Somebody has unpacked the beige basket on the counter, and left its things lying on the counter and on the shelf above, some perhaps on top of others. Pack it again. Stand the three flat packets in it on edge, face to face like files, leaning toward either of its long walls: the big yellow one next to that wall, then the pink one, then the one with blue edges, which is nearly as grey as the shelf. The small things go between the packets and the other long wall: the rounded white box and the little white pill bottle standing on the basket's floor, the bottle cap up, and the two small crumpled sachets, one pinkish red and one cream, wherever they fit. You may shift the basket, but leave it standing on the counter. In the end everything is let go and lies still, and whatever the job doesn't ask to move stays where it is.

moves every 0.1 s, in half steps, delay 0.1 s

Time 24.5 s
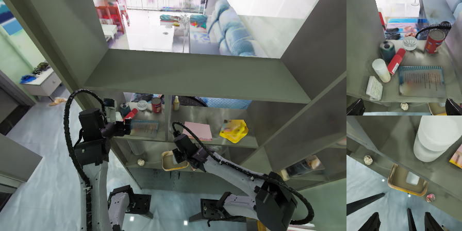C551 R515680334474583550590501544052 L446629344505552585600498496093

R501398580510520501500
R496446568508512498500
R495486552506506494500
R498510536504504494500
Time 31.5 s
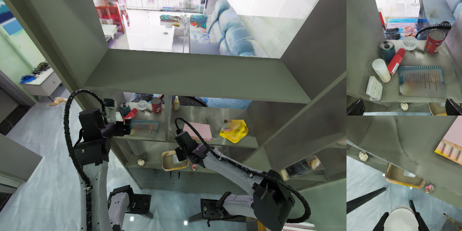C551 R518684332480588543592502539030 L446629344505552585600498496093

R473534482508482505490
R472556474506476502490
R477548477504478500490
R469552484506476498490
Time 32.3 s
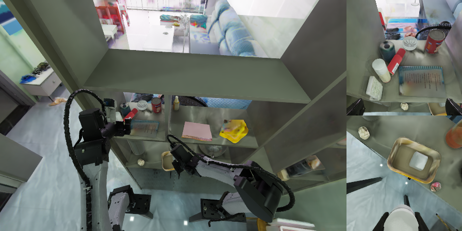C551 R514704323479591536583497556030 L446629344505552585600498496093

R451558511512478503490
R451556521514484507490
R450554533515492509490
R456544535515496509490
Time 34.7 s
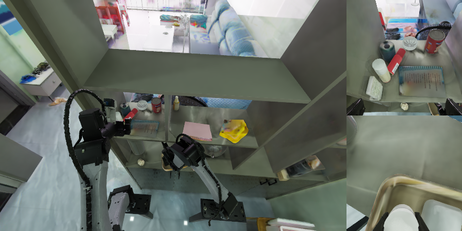C551 R497755354473580554589499545030 L446629344505552585600498496093

R493504516506502506490
R493510514506502504490
R495510512506502504490
R495504510506502504490
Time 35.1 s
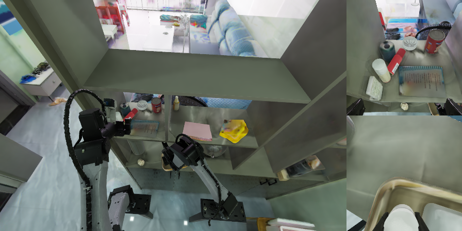C551 R497756356473580554590500544030 L446629344505552585600498496093

R495498510506502504490
R495494510506502504490
R495492510506502504490
R497494508506502504490
R497494508506502504490
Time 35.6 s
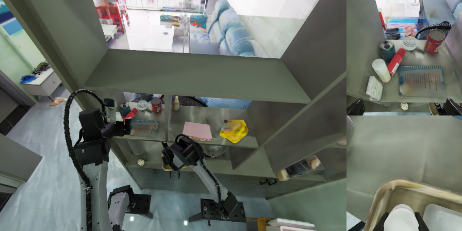C551 R497757356473580554590500544030 L446629344505552585600498496093

R499496508504502504490
R500498504
hold
hold
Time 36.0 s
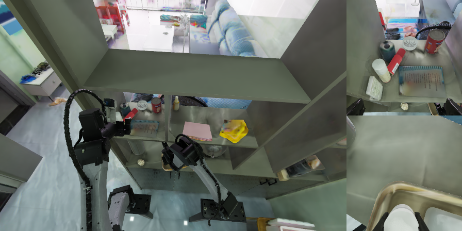C551 R496757357472578556590500544030 L446629344505552585600498496093

hold
hold
hold
R504520498
R504538496
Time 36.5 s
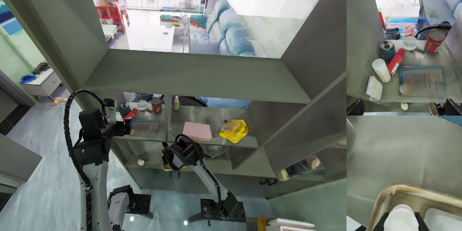C551 R496756357472578557590501544030 L446629344505552585600498496093

R502554498
R496558502
R489548511
R483540517
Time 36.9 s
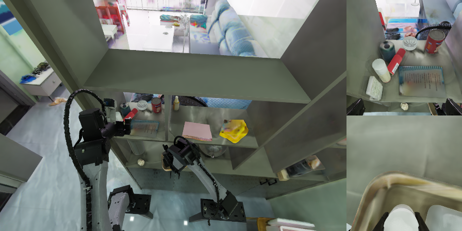C551 R498766356474579555590500544030 L446629344505552585600498496093

R483534517
R483534517
R487530513
R489526511
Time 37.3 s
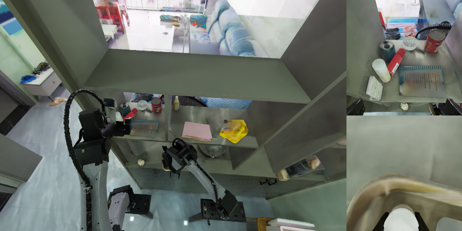C551 R496773357473578556590500544030 L446629344505552585600498496093

R491510509
R491498509
R494496504500498500514
R496498502500498500511
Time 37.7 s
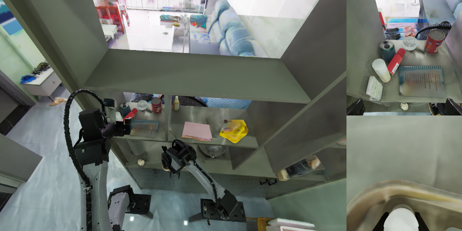C551 R495776359472578557590500543030 L446629344505552585600498496093

R498498502500498500509
R496498502
R496498502
R496498500
R487460509502498504500
R479420515506498506500
R486398505504498506500
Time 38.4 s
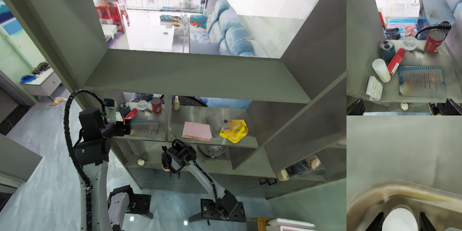C551 R496775359473578556590500543041 L446629344505552585600498496093

R488382501506498506500
R493394490504498504500
R503418478500498500500
R508446473
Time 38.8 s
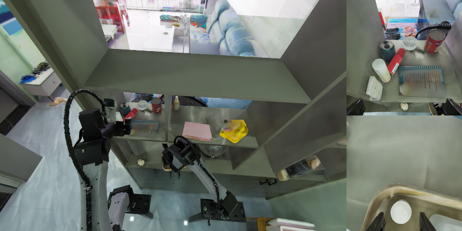C551 R496761358472577558590501543041 L446629344505552585600498496093

R509462477496500496500
R499470486
R492474495
R488474499
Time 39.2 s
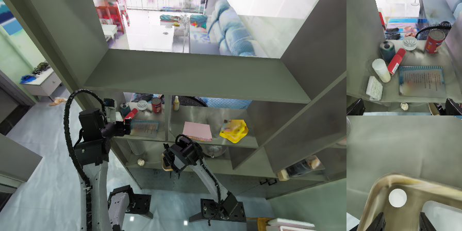C551 R499758355473579556590500543041 L446629344505552585600498496093

R488474499
R488474499
R486474501
R488476501
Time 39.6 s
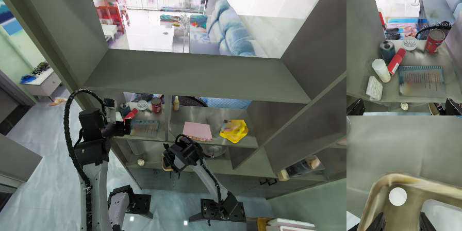C551 R499758354474579555590500543041 L446629344505552585600498496093

R492486502
hold
R506506496
R504506496
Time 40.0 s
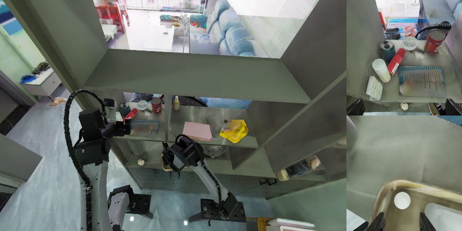C551 R497755355472578557590500543041 L446629344505552585600498496093

R502504498
hold
hold
R503488482498492494500
R504476466495484488500
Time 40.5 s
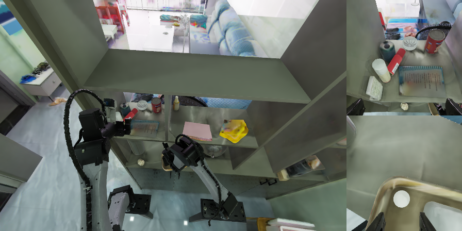C551 R498755354473578556590500543041 L446629344505552585600498496093

R509456447493474480500
R502440442493468476500
R499446452495470480500
R505450450491468481500
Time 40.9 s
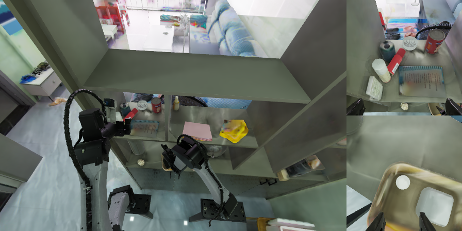C551 R499748347475582551586494551041 L446629344505552585600498496093

R516454441489466479500
R524456438487466477500
R520446441487464481500 L510518499494502496500
R518440443487464485500 L520536497488504495500
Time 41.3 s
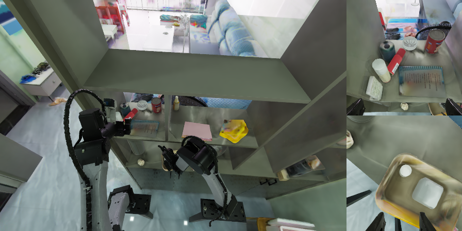C551 R501738340476586546577488562041 L446629344505552585600498496093

R523446444485466485500 L526546496486504493500
R525446446485468487500 L533568490477504491500
R527450448485468489500 L537580486473502490500
R533450446485470489500 L539590484469502488500
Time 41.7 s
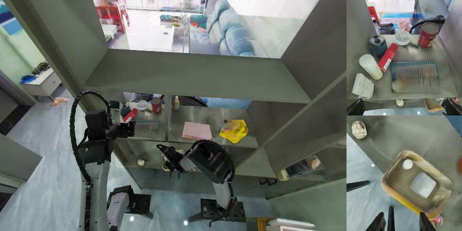C551 R504727335475588541568486572041 L451635344511557582599494491093

R537448452486472493500 L539592480467502490500
R537446458488476495500 L537592478465500492500
R542446463488480497500 L538590474466502494500
R530466468488484497500 L525566478474498496500
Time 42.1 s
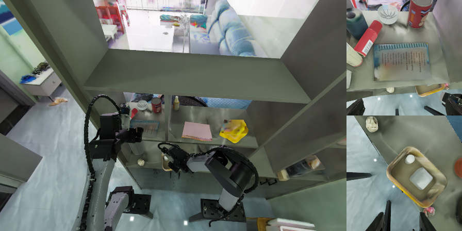C551 R507717330472589536560486579041 L458647342517567572599489488093

R534466472486490501500 L522566475474498498500
R541460475486496503500 L526568472474498500500
R547446479486500505500 L534584466468502500500
R533456482490498505500 L522568471474500500500
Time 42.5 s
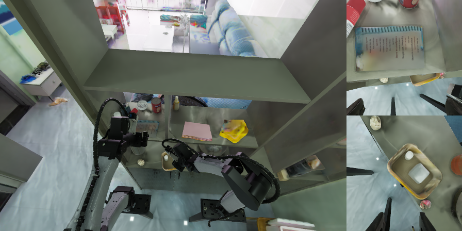C551 R513707328470589534558489580041 L465658339521576562598485485093

R535458486488502507500 L518566469474498502500
R541458489487508509500 L522566465474500504500
R550442499489516513500 L531580458470504504500
R532448500493510512500 L520566465474500506500
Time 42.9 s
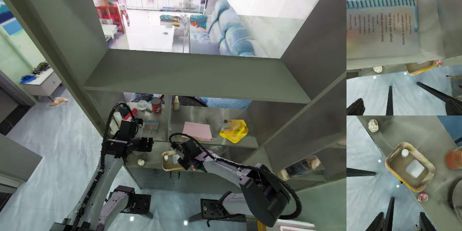C551 R519700328469589534562492578041 L469666335523582553597483484093

R530446502493512514500 L518564463474500508500
R532442504493516514500 L520564461477500509500
R545430511495522518500 L527576452473504510500
R529440508497516516500 L516562463477500509500
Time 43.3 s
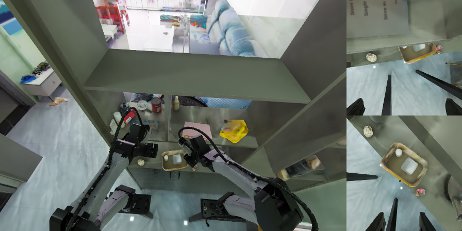C551 R528690330468587537571496570041 L476677329523589539597483481093

R529442508499516516500 L514558463479500509500
R535444508499518516500 L516558461481502511500
R545434513501524516500 L523572448477506515500
R533440514503518514500 L513556459481502513500
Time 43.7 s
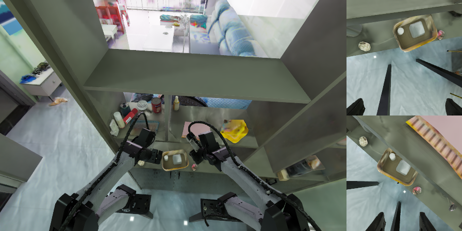C551 R535682332469585543579499561041 L480686323521594528596485477093

R529440514505516514500 L514556463483502515494
R537442512505518514500 L516558463485502517494
R549432517507522516500 L523570454481506519500
R533440514507516514500 L512556463485502517500
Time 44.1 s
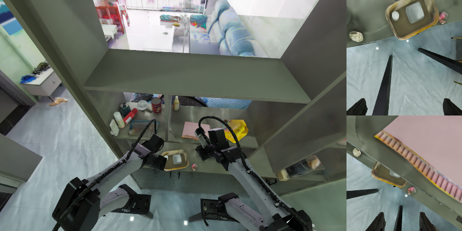C551 R542675334471582548586500552041 L485693318518597519596488473088

R533438514509514513500 L515548477491500517495
R537440512509516511500 L523548487497498516495
R551430513513522511500 L533556484495500518500
R537438512513516511500 L521544489497498516500
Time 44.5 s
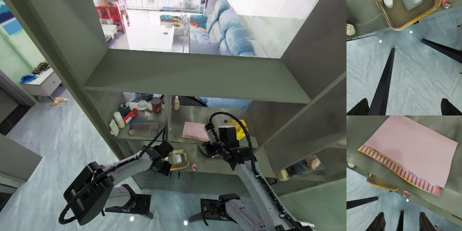C551 R551666336475578557592501539041 L491703312511599511594493468083

R535436510515514509500 L524536503503494514500
R541436509513516509500 L533532514509492511500
R553426511515520509500 L543538519511492513500
R539436510514514507500 L533528518511494509500
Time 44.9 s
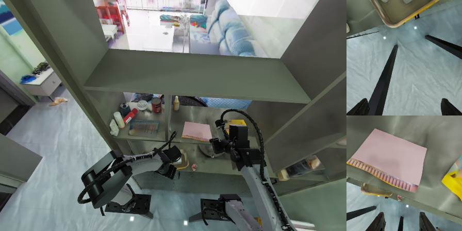C551 R560658338481574565596501527041 L497711311505599509594498466083

R536436506516512507500 L538526524512490507492
R540436502516514505500 L540528526515488509492
R552426503518518505500 L550538529517488511500
R538434504516512503500 L535530522515490509500
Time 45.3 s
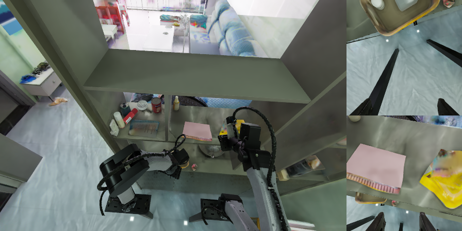C551 R569650338489569571599500515041 L505716313503599514595502467076

R536434502516512503500 L536532526516488507500
R538436498516512501500 L540536530520486507500
R550428497518516501500 L552546531523484509500
R544430495520514499500 L556550533524484506491
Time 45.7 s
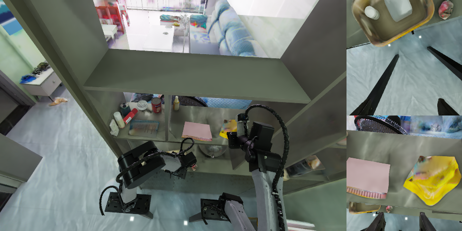C551 R577642338498564577600499504041 L513722316501598520595505470076

R534436496518510499500 L554550535526482506491
R526446496516506499500 L554550537528480504500
R516456501512502499500 L532534528522484505500
R510462503510500499500 L530536528524484504500
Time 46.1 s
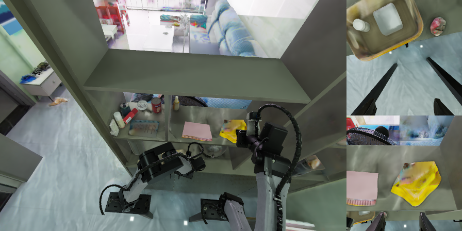C551 R584635336506559581600498494041 L525731320500595530597508476067

R504466504508498500500 L532540528526482504500
R506468504508498500500 L544554531528480504500
R504470504508498500500 L527542522522486505500
R500476504506496500500 L526540524524484503500
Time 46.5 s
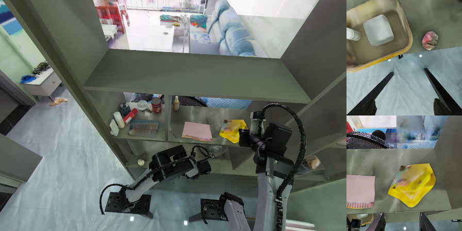C551 R586632336509557582600497491041 L534738323500592539598508482067

R496478506506494500500 L526544528528482500500
R496478506506494500500 L538558532532480500500
R496478506506494500500 L521546523526484502500
R496478506506494500500 L517544523526484500500
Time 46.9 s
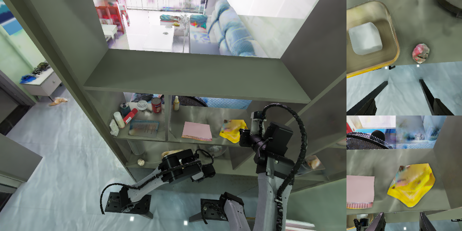C551 R586632335509557582600498491041 L541745326501588547599506489067

R496482506506496500500 L520546531530482498500
R498492506 L526562536532480496500
R498498504 L520572539534480496500
R500498504 L510568537532480498500
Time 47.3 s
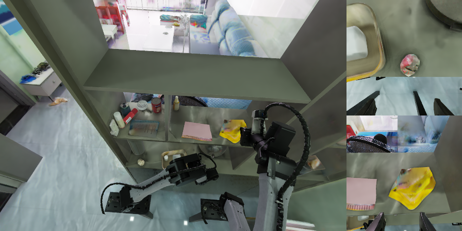C551 R586629336507555583600498493041 L549755330502581558600501496067

L502560540530482498500
L494540532524484501500
L486530529518488503500
L482528527514490505500
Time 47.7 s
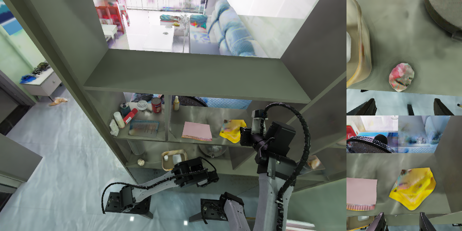C551 R586629336507554584600498493041 L553765334501575566600497502067

L480530525512492507500
L473534522511492509500
L467530520509492511500
L467524520509492511500
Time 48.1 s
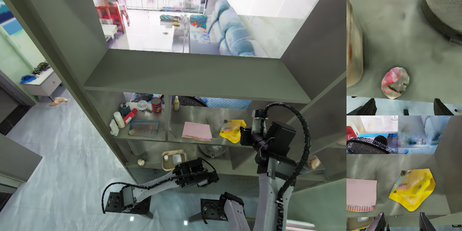C551 R586629336507554584600498493041 L555768336502573568600494503067

L469520518507494512500
L469522518507494512500
L469524518507496512500
L467526518507496512500
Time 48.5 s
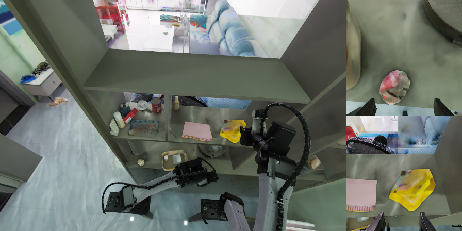C551 R586629336507554584600498493041 L555770337502572569600493504067

L465522514505496514500
L467516512505496514500
L471512510505496514500
L470512508505496514500
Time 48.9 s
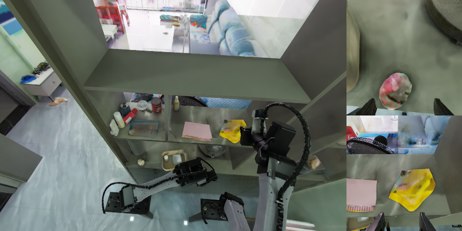C551 R586629336507554584600498493041 L555772338502572569600492505067

L468512506505498514500
L464514504505498516500
L466514504503498516500
L472510504503498512500
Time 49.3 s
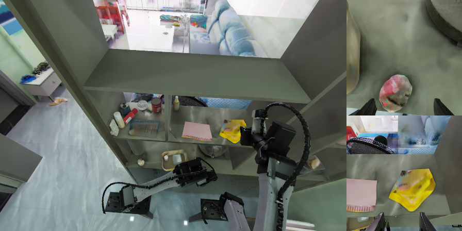C551 R586629336507554584600498493041 L554772339501571570600494505067

L484504503502498508500
L496498500
L502496500
L506498498
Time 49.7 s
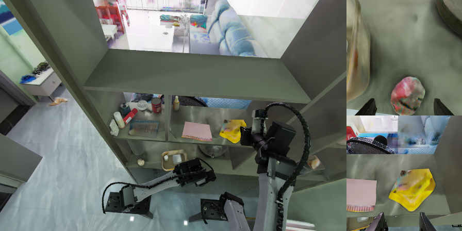C551 R586629336507554584600497493041 L550773340496570571600499506067

L506498498
L506498498
L504500498
L504500498
L504500498
hold
L506506504498506498500
L506514508498510498500
L507524510498512498500
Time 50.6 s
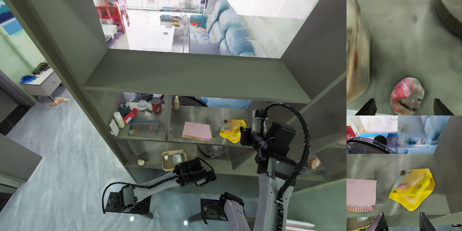C551 R586629336507554584600497493041 L551773340497570572600499506067

L503532512498510500500
L501530510496506500500
L505524510496504498500
L508518507496504496500
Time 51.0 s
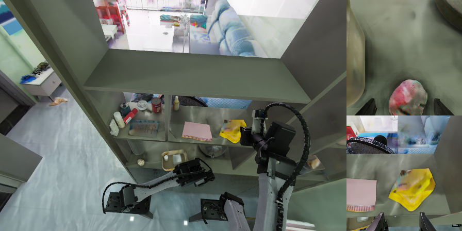C551 R586629336507554584600497493041 L550777341498569572600500502067

L510518505496504496500
L506522504496502496500
L502526502494502496500
L502522502494502496500
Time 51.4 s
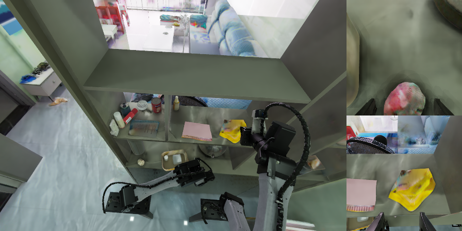C551 R586629336507554584600497493041 L552778342499569573600500502067

L502516502494502496500
L504510502
L506506502
L506506502
